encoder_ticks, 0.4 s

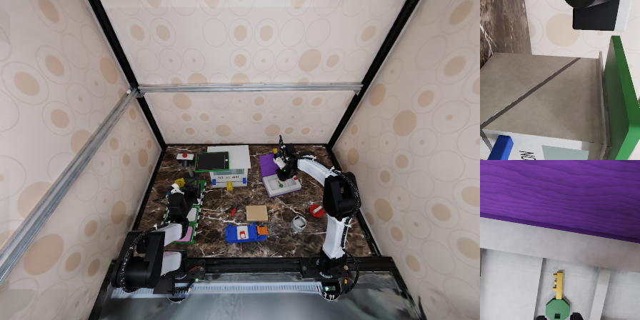R joints 16 116 89 -48 -2 -8, 427 -176 74, 25 12 -96, 41 -91 0, 16. L joints -1 73 11 54 12 -89, 344 261 155, 96 -23 -14, 14 -1 99, 46. Camera -130 60 887, 64 -1 -76, -1 -100 0
2230,3362,3062,1504,2026,1959,16,2038,2881,2170,2661,2185,1030,46

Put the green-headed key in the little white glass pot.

2230,3362,3062,1504,2026,1959,15,2037,2867,2182,2725,2190,1022,45
